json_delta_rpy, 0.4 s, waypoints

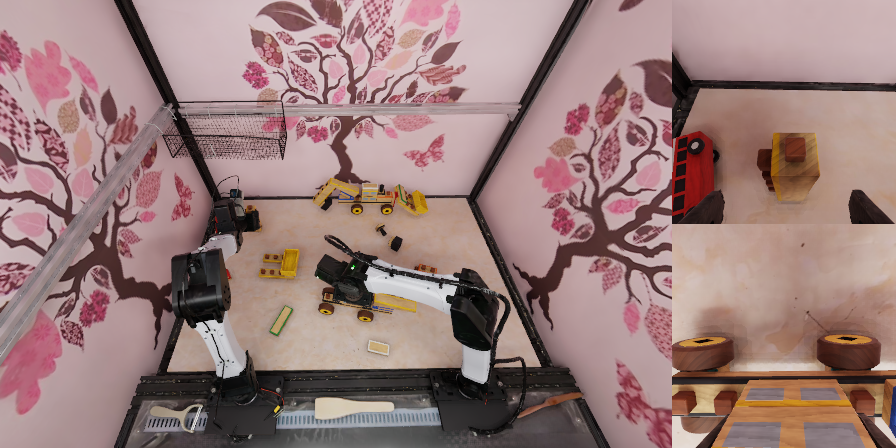R 234 2 101, 27 -6 -96, -20 -98 0, 63. L 542 379 137, 87 1 -50, 1 -100 -1, 71. Camera -123 63 887, 63 -1 -77, -2 -100 0

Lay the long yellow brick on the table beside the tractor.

{"right": {"position": {"x": 0.0, "y": 0.0, "z": 0.1}, "rotation": {"roll": 0.1, "pitch": 0.0, "yaw": 0.0}, "grip": 0.58}, "left": {"position": {"x": 1.2, "y": -1.2, "z": -0.5}, "rotation": {"roll": -0.1, "pitch": 0.0, "yaw": -0.2}, "grip": 0.76}}
